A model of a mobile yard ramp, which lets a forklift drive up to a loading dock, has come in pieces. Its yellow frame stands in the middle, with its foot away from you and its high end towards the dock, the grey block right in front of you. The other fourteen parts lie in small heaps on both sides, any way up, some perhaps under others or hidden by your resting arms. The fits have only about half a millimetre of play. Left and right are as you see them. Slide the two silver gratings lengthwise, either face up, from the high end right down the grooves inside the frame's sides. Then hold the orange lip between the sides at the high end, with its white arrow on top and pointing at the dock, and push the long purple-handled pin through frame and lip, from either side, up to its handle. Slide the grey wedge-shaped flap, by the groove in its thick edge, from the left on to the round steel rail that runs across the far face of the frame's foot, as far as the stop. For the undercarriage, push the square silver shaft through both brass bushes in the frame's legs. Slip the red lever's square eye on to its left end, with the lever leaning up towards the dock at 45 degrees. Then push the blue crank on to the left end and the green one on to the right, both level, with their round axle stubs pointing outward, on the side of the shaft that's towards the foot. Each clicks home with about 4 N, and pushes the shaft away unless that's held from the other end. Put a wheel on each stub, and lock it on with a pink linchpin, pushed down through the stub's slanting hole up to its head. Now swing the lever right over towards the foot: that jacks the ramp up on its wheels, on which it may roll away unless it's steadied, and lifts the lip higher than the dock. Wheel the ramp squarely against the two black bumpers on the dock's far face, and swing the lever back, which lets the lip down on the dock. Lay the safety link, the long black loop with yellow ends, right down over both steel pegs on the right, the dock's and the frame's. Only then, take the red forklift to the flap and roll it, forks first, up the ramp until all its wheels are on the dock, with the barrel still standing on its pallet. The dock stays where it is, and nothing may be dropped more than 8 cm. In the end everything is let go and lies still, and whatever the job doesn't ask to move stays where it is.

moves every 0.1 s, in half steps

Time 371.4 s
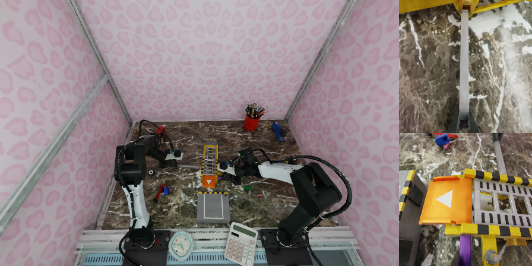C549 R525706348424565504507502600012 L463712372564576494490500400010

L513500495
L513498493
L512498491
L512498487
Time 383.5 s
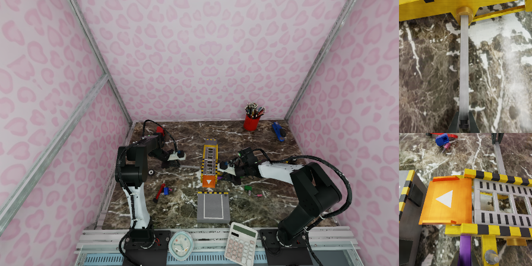C549 R525706348424565504507502600012 L468712371563577494490500400010

L536502496
L538500496
L538500496
L536500496
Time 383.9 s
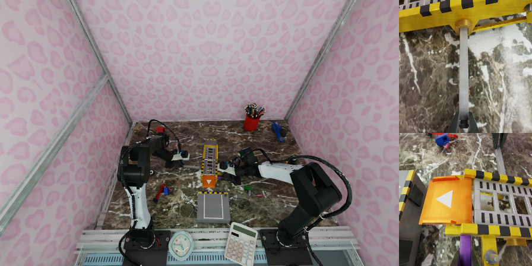C549 R525706348424565504507502600012 L473712370563577492489499401010

L536500494
L534500495
L533500493
L536500494
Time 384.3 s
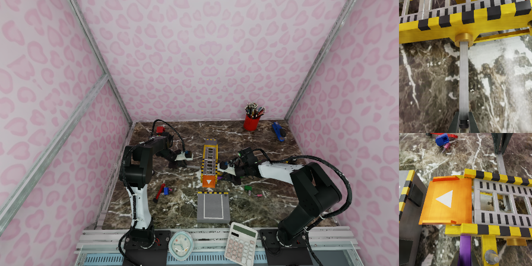C549 R525706348424565504507502600012 L478712370563578492489499401010

L536500494
L536500494
L534500495
L534500495
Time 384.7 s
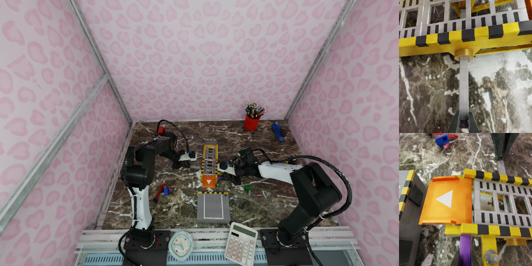C549 R525706348424565504507502600012 L482712370563577492489499401010

L534500495
L534500495
L534500495
L532500495
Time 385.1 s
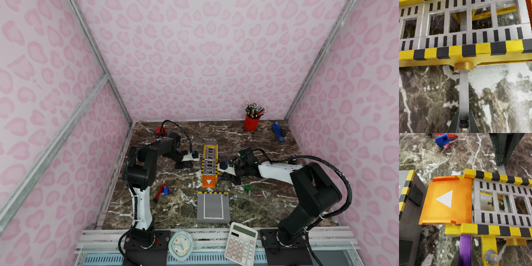C549 R525706348424565504507502600012 L487712369563577492489498401010

L536498494
L529498494
L525498494
L525498494
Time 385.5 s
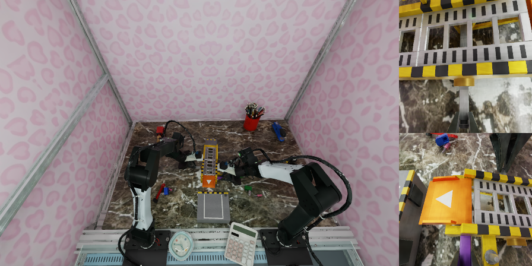C549 R525706348424565504507502600012 L491712369563577492490498401010

L525498494
L525500494
L520498496
L513500495
